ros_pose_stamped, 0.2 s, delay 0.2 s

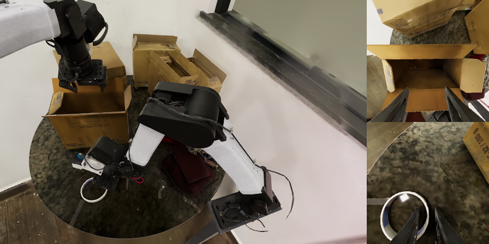R 247 86 14, 25 51 -83, 89 -45 -1, 32. L 419 63 263, 25 -2 -97, -10 -99 -1, 69. Camera -65 -1 673, 56 -33 -76, -32 -93 16
right_pose: {position: {x: 0.2467, y: 0.0859, z: 0.0143}, orientation: {x: -0.814, y: -0.500, z: -0.249, w: 0.158}}
right_gripper: {position: 0.0320}
left_pose: {position: {x: 0.4194, y: 0.0631, z: 0.2632}, orientation: {x: 0.991, y: -0.051, z: 0.127, w: 0.003}}
left_gripper: {position: 0.0693}

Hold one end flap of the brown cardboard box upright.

right_pose: {position: {x: 0.2471, y: 0.0857, z: 0.0116}, orientation: {x: -0.816, y: -0.497, z: -0.249, w: 0.156}}
right_gripper: {position: 0.0325}
left_pose: {position: {x: 0.4193, y: 0.0629, z: 0.2632}, orientation: {x: 0.991, y: -0.051, z: 0.126, w: 0.003}}
left_gripper: {position: 0.0702}
